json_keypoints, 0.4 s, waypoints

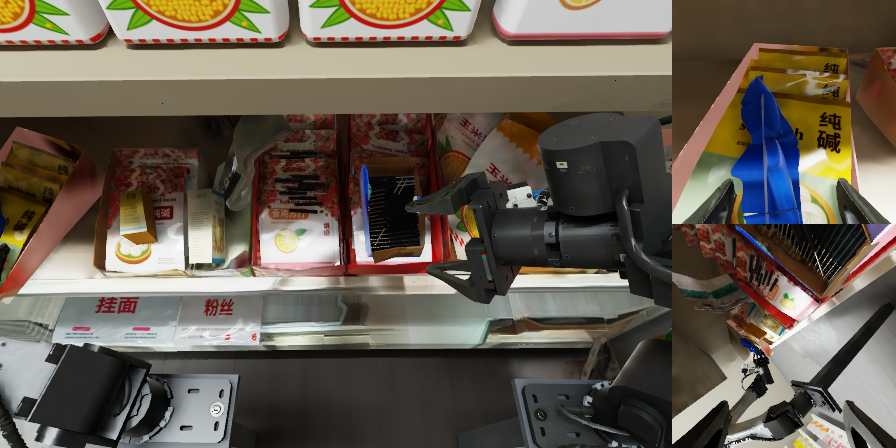R 168 -53 207, 33 72 -61, -59 -35 -73, 80. L 226 613 61, 96 -12 -24, -12 -99 1, 72. Camera -58 46 595, 53 1 -85, 1 -100 -1
{"right": {"points": [128.2, -139.0, 280.6, 197.4, -35.4, 243.8, 138.6, -69.8, 171.1]}, "left": {"points": [110.6, 627.6, 89.9, 220.4, 567.3, 61.3, 231.7, 658.6, 60.1]}}

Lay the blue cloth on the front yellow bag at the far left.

{"right": {"points": [128.3, -139.0, 280.7, 197.6, -35.2, 244.1, 138.5, -69.8, 171.0]}, "left": {"points": [77.7, 632.2, 180.0, 179.4, 571.7, 129.7, 191.5, 663.1, 128.7]}}
